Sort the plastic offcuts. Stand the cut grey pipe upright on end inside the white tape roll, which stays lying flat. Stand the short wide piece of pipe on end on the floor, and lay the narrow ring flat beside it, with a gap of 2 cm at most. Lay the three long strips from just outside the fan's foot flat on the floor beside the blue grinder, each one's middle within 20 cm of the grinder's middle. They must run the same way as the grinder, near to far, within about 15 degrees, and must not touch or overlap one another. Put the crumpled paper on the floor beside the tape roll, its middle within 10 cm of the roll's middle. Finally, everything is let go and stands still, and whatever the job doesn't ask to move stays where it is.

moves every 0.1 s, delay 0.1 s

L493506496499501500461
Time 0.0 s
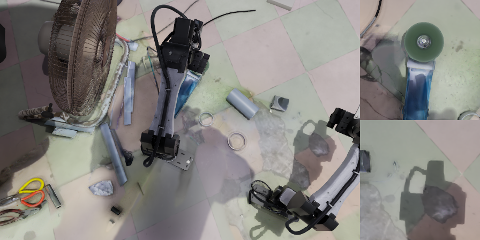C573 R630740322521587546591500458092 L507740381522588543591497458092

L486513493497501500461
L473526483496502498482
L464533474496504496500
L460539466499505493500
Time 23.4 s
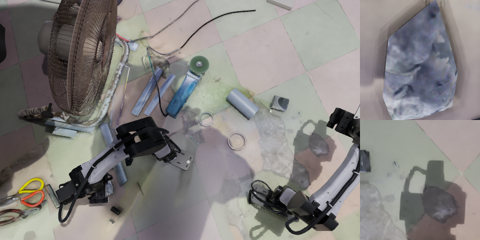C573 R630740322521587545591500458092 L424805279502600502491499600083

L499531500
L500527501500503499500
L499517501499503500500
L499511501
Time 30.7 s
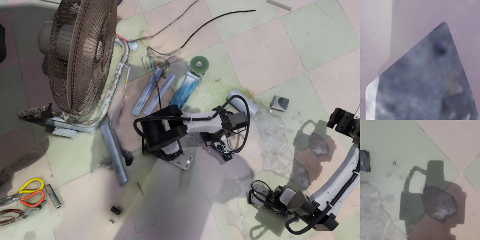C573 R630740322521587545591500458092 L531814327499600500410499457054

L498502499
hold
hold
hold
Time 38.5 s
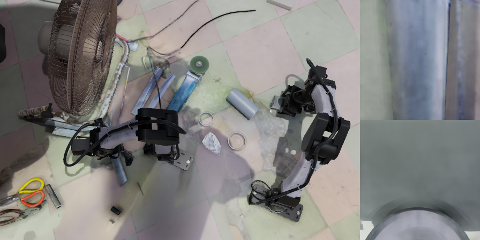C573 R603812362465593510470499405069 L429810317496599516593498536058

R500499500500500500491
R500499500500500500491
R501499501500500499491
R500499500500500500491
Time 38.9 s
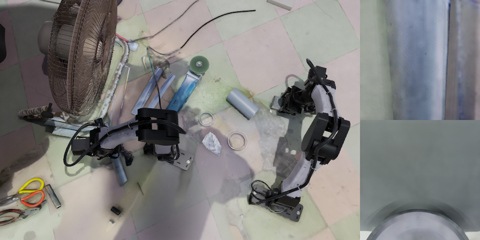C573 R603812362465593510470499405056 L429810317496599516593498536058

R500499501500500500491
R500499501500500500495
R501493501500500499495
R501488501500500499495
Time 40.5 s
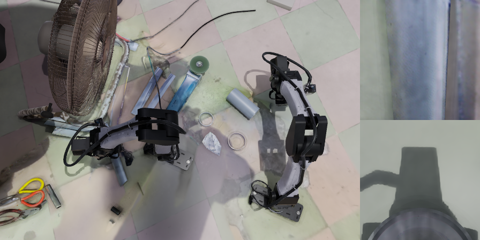C573 R610805368551586508501509400054 L429810317496599516593498536058

R528484515498496448500
R524483515499496451500
R518488513500497462500
R513494511502498472500
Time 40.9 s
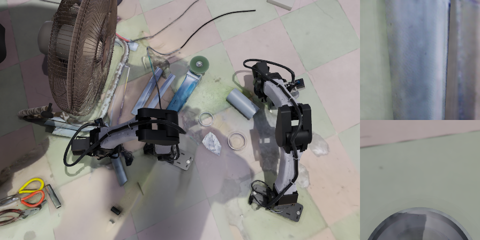C573 R615807371583555508510498401054 L429810317496599516593498536058

R509495509503499482500
R507497506503500489500
R505496505503500493500
R503496504502500495500
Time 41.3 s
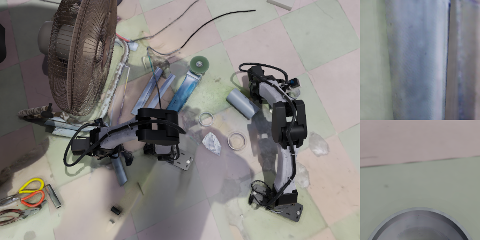C573 R617809372591541509511497401054 L429810317496599516593498536058

R503495502501500496500
R503496502501500496500
R503495502501500496500
R503495502501500496500
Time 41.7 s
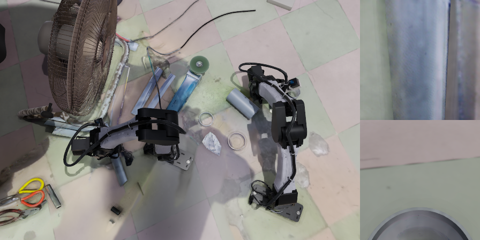C573 R617809373591540510511498401054 L429810317496599516593498536058

R502496501500500497500
R502498501
R501498502
R501498501
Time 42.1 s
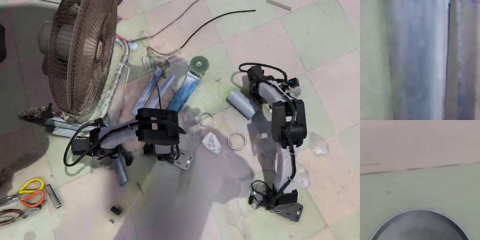C573 R618808373592538510511498401054 L429810317496599516593498536058

R500499502
hold
hold
hold
hold
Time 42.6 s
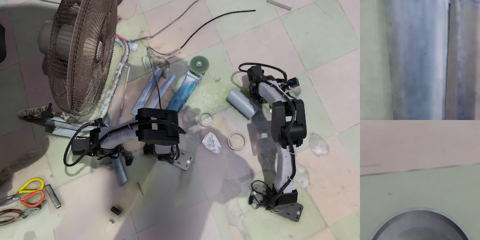C573 R618808373592537510511498401054 L429810317496599516593498536058

hold
hold
hold
R500500499500500500538
R500500499500500500538
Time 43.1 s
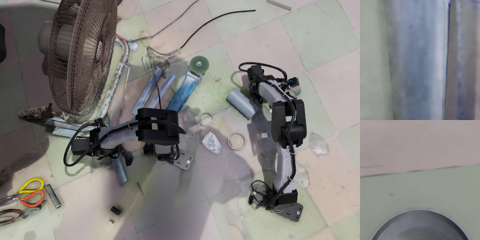C573 R618807374592537510511498401063 L429810317496599516593498536058

R500500499500500500519
hold
R501494499
R500488499
R500473500
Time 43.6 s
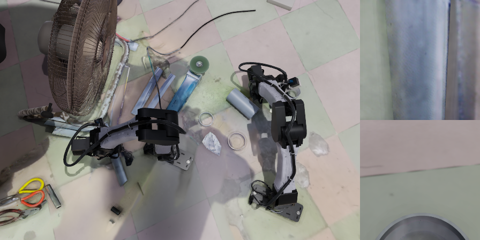C573 R618807373592537510511498401091 L429810317496599516593498536058

R500457502
R489450504502498505500
R479446505502495509500
R455460502496490518500
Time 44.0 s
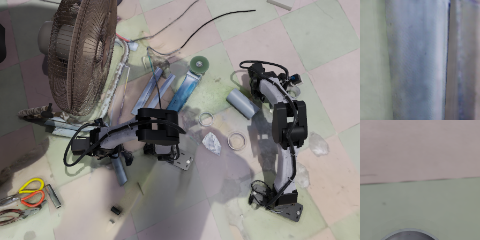C573 R617800372592538508512491401091 L429810317496599516593498536058

R436476497490485525500
R422491492485482529495
R417497488483481532495
R415498485483481532491
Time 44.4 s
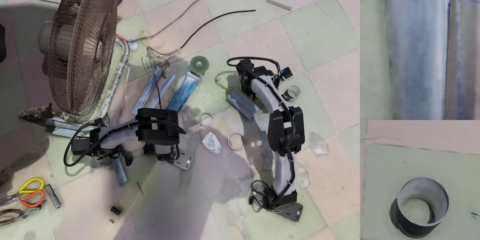C573 R599793371582556514530481406088 L429810317496599516593498536058

R414496484483481532491
R414494482484481532491
R413494480484481532491
R413495477484480531491
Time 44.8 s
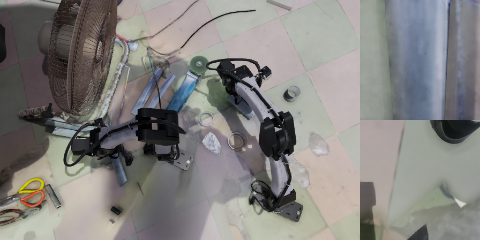C573 R573794367560578516553475419075 L429810317496599516593498536058

R412496475484479531491
R413499472483478530491
R413502470482477530491
R416506470482478528491
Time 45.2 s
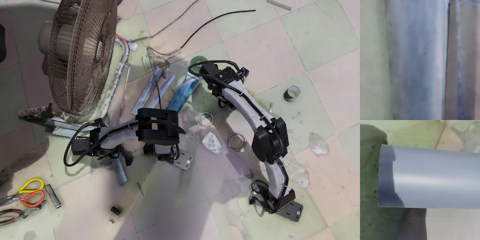C573 R547792361533593515576483437061 L429810317496599516593498536058

R419509468482478526491
R435508472485482521491
R450504476488486518491
R470501484491491512491
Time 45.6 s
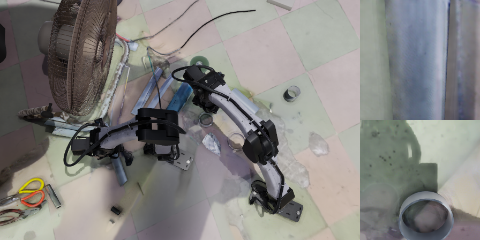C573 R524794354510599506589494456048 L429810317496599516593498536058

R483500490494495508491
R489500493496497506491
R492501494496498505491
R493501493496498504494
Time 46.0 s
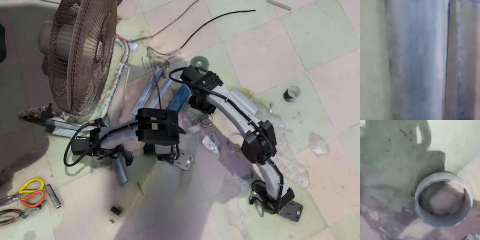C573 R520794352504600503592497460034 L429810317496599516593498536058

R494501493496499503500
R494501495497499503500
R496500497
R497500498
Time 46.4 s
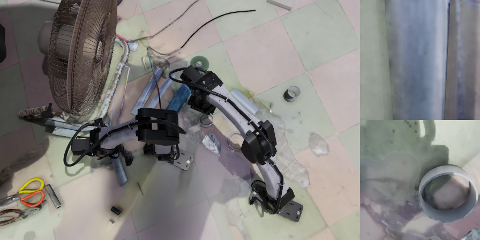C573 R519794351501600501592499461031 L429810317496599516593498536058

hold
hold
hold
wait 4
R501506501
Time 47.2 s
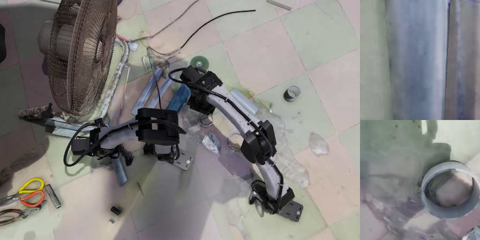C573 R518794351500600500592500461031 L429810317496599516593498536058

R501512501
R502527499
R505541497
R507547495
R508546494
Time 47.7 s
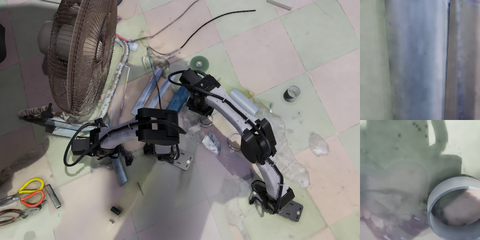C573 R518803352499600501592501461031 L429810317496599516593498536058

R508536495
R508529494498500498500
R507519496
R507512496
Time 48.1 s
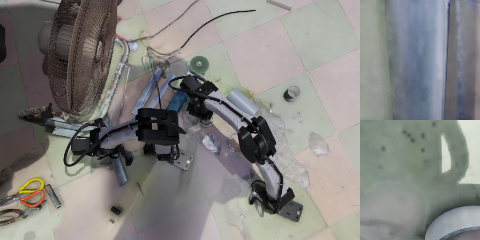C573 R518813351500600501592501462031 L429810317496599516593498536058

R507509496499501498495
R506508497499501498495
R506507497499501498493
R506506497499501498493
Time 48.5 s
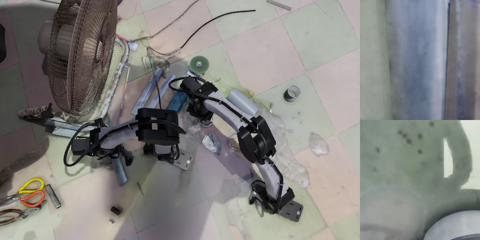C573 R518814351500600501592500462025 L429810317496599516593498536058

R505505498499501498493
R504503500500501499493
R503502501500501499493
R503501501500500499494
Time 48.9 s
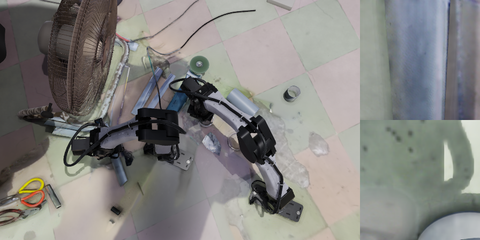C573 R519815350501600499592499462015 L429810317496599516593498536058

R502500501501500499495
R502500501501500499495
R502500501500500500495
R501499501500500500495
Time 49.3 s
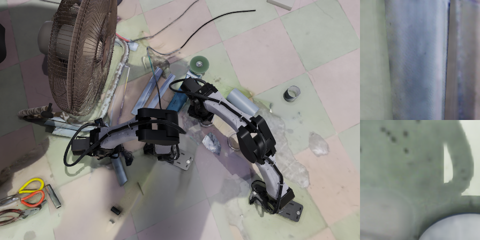C573 R519815350501600499592499462005 L429810317496599516593498536058

hold
R499494500
R500488501500500500506
R506474505
R510460510502500502500
